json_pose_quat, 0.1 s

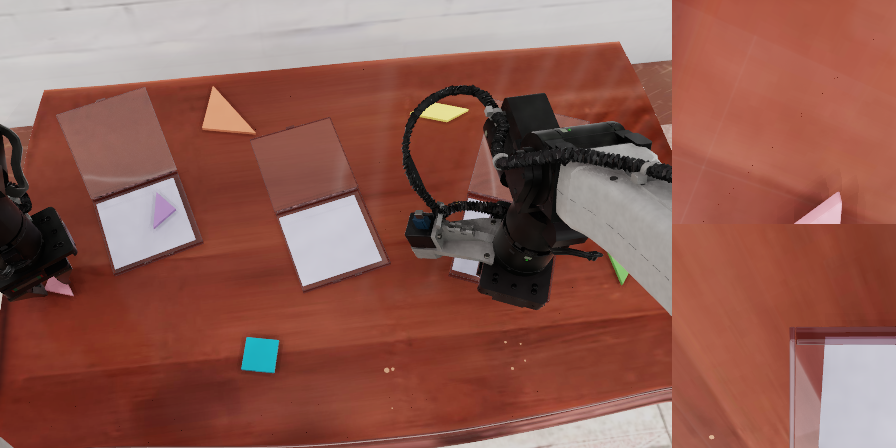R 266 -186 62, 0 0 -100, 96 -29 0, 2. L 288 336 16, -1 -1 -100, 55 -84 0, 25. Camera 4 -2 705, 46 0 -89, 0 -100 0
{"right": {"position": [0.266, -0.186, 0.062], "rotation": [0.002, -0.802, -0.597, 0.000], "gripper": 0.002}, "left": {"position": [0.288, 0.336, 0.016], "rotation": [0.002, 0.958, 0.286, -0.004], "gripper": 0.025}}

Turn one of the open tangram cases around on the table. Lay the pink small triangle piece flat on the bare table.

{"right": {"position": [0.268, -0.184, 0.061], "rotation": [-0.001, -0.814, -0.581, -0.001], "gripper": 0.000}, "left": {"gripper": 0.039}}
